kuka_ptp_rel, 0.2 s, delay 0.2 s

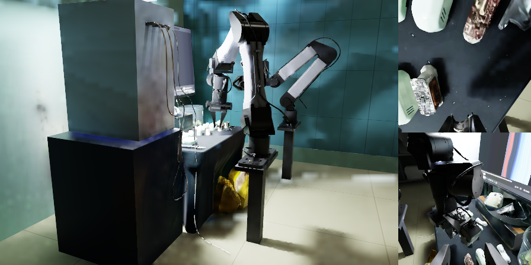R joints 5 51 10 39 -65 -2, 208 -131 196, 34 94 -1, 94 -34 -2, 36. L joints -49 103 71 -52 -1 21, 229 57 42, 8 -4 -100, -94 -33 -7, 19. Camera -209 1203 270, 40 -89 -21, -91 -41 0

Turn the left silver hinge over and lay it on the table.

R: GRIP(36.2)
L: GRIP(16.5)
